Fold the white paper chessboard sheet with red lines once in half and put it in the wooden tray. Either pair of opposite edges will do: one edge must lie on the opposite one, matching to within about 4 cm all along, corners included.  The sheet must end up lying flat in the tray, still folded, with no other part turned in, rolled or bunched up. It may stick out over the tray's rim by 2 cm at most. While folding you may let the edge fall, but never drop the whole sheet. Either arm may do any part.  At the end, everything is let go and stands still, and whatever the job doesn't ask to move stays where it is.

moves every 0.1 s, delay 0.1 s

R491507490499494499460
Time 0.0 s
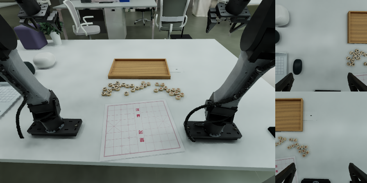C540 R584544397500589545600502498093 L406542406501588548600500498093

R482514480498489497460
R479515475498487497460
R476512473499484495477
R476512473499483495487
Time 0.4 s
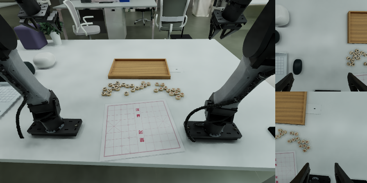C540 R579549391497591542600501506039 L406542406501588548600500498093

R477514475498484495500
R478515473498484495500
R477516471497483495500
R479515473497485495500
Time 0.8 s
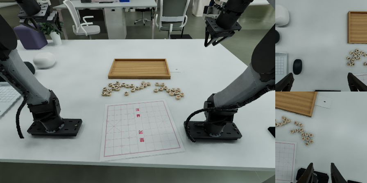C540 R570554382493592539597497526031 L406542406501588548600500498093

R479516471497485495500
R478517470496485495500
R481517471496486495500
R481516470496487495500
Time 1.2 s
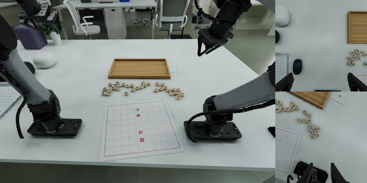C540 R562559375490593535590494543031 L406542406501588548600500498093

R481518470496488495500
R483517471496489495500
R484517471496490495500
R483518471496491495500
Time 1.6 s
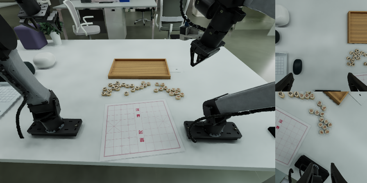C540 R554564366487595530580492560031 L406542406501588548600500498093

R485517473496492495500
R485517473496493495500
R485517473497492495500
R486516475497493495500
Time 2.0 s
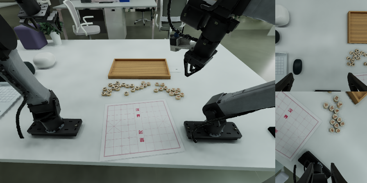C540 R545570355486596523566491575031 L406542406501588548600500498093

R485517475497493495500
R482518476498492495500
R483517477498492495500
R481517478499492496500
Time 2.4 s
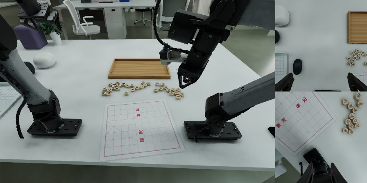C540 R539576345489598517552491585031 L406542406501588548600500498093

R478517478499491497500
R479516479499491498500
R478516478498491498500
R476517475498489498500
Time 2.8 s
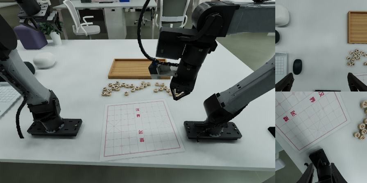C540 R533581339492599514542491590031 L406542406501588548600500498093

R478516476497489498500
R477518474496488498500
R476519473496488497500
R478517473496487498500
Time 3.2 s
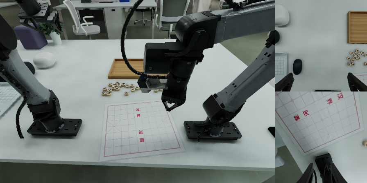C540 R526586331494599511528491595031 L406542406501588548600500498093

R477519472496486497500
R476518471495485498500
R478517473496485497500
R476517472495484498500
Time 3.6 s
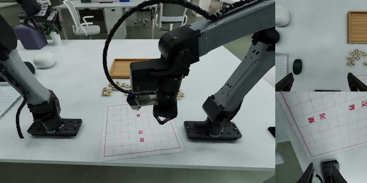C540 R518595322499600506512494599031 L406542406501588548600500498093

R474515472495484499500
R473513472495484500500
R476512475495487500500
R480509479496491501500
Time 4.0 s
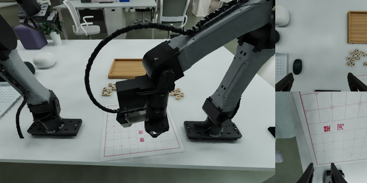C540 R512601316501600503500497600031 L406542406501588548600500498093

R484507483497494501500
R487505485498495501500
R489504487498496501500
R491503489498497501500
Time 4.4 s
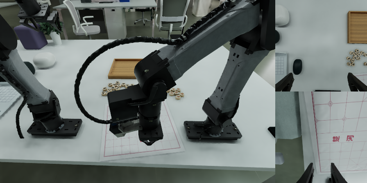C540 R508604312501600502494498600031 L406542406501588548600500498093

R492502490499497500500
R492502490499497500500
R492502490499497500500
R494501491
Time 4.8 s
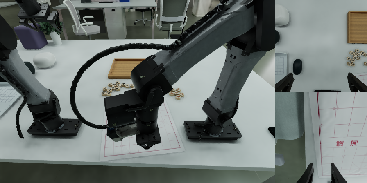C540 R506607309501600501492499600031 L406542406501588548600500498093

R495500493
R497498494
R498497495
R499497495
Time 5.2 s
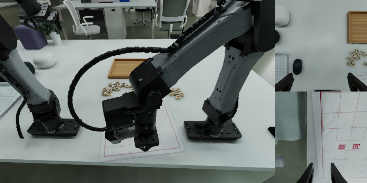C540 R505607309500600501492499600031 L406542406501588548600500498093

R499497496
R499497496
R499498497
R501499498
R503500500
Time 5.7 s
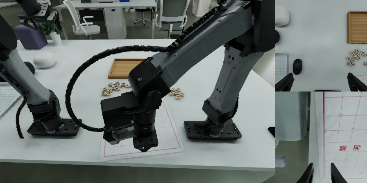C540 R504606307499600500491500600031 L406542406501588548600500498093

R503500500
R502500501
hold
hold
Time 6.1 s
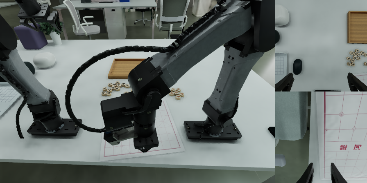C540 R505606307500600500491500600031 L406542406501588548600500498093

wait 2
R500511499
R500519498500499499500
R501521498
R502523498
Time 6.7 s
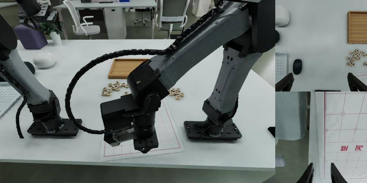C540 R505609307502600500491500600031 L406542406501588548600500498093

R501521499
R501520499499499501500
R501518499
R501513499
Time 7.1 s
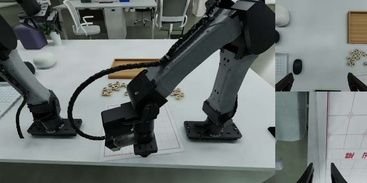C540 R505614307502600500490500600031 L406542406501588548600500498093

R501512499
R501513500
R503514500
R503514501
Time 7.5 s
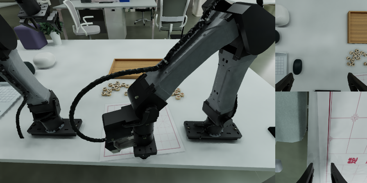C540 R504616306501600500490500599031 L406542406501588548600500498093

R503511501
R503510501
R503508501500499500469
R504507501500499500469
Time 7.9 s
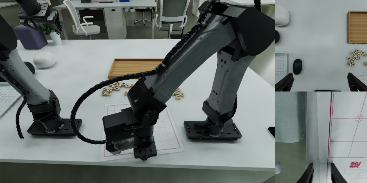C540 R504618306501600500490500599022 L406542406501588548600500498093

R504506501500499499488
R505506501500499499493
R505506501500499499493
R505505501501500499493
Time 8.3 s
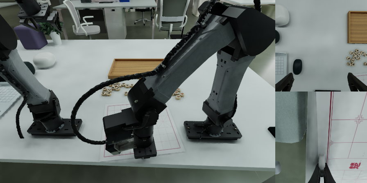C540 R504619306501600500489501599008 L406542406501588548600500498093

R505505501
R505505501
R505505501
R505505501
R505505501
R505504501
R505505501
R505505501
R505505501
R505505501
R505505501
R505504501
R505504501
R505490503
R504476504
R502455512
R499435519
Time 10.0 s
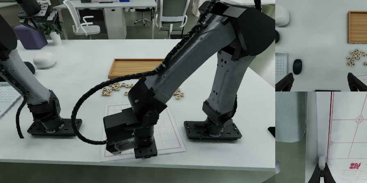C540 R505617307503600500488500599008 L406542406501588548600500498093

R495427531498500502493
R498431542497500500493
R505447546497499497493
R507459543497497496493
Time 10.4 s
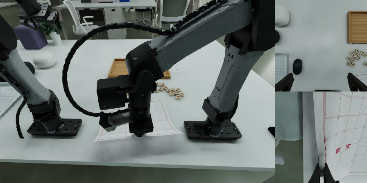C540 R500596318499600497492502600008 L406542406501588548600500498093

R507468539497496497493
R504471537497496498493
R502475538496496499493
R500479540496497500493
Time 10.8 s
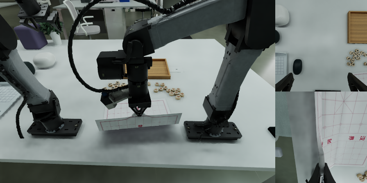C540 R501590330502600495491505599008 L406542406501588548600500498093

R500487541496497499493
R499493540496496499493
R498497539496496499493
R497500539496496500493
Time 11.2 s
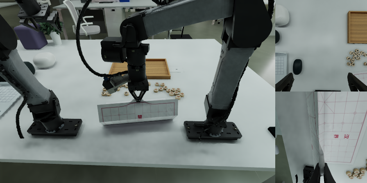C540 R500588344502600492492508599008 L406542406501588548600500498093

R496504538496497500493
R496507538495497500493
R495512536495497501493
R494515535496497502493
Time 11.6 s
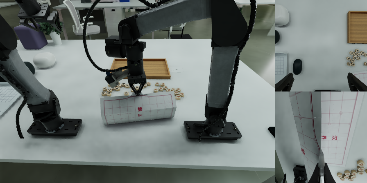C540 R500592357505599487491513599008 L406542406501588548600500498093

R493520531497497503493
R491522530497498503493
R490527527497498504493
R490530525498499504493
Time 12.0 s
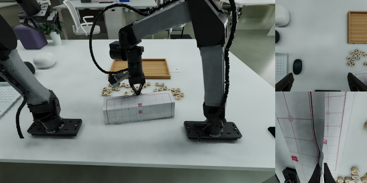C540 R499602367507598483490518598008 L406542406501588548600500498093

R491529519499499504493
R494530513499499503493
R497526507499500502521
R498521505499500502521
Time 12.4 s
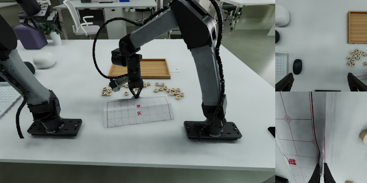C540 R498611372505598482489518598010 L406542406501588548600500498093

R497517504499501502516
R498516504
R499516503
R500515502
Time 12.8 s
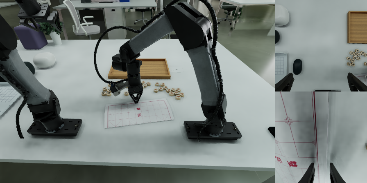C540 R497618372505598482488518598028 L406542406501588548600500498093

R500509502
R501509501
R502509501
R502509501
